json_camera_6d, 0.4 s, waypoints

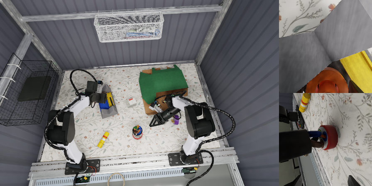R 83 199 911, -76 61 24, 40 14 90, 61. L -273 31 1051, 11 2 99, 98 16 -11, 61. Camera 962, -1 -51 -86
{"right": {"position": [0.083, 0.199, 0.911], "rotation": [-0.518, -0.779, 0.353, 0.401, 0.143, 0.905], "gripper": 0.061}, "left": {"position": [-0.273, 0.031, 1.051], "rotation": [0.163, -0.987, 0.001, 0.981, 0.162, -0.108], "gripper": 0.061}}

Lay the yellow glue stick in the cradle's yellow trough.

{"right": {"position": [0.083, 0.199, 0.911], "rotation": [-0.515, -0.779, 0.359, 0.399, 0.153, 0.904], "gripper": 0.060}, "left": {"position": [-0.273, -0.005, 0.989], "rotation": [0.156, -0.988, -0.008, 0.980, 0.156, -0.120], "gripper": 0.060}}
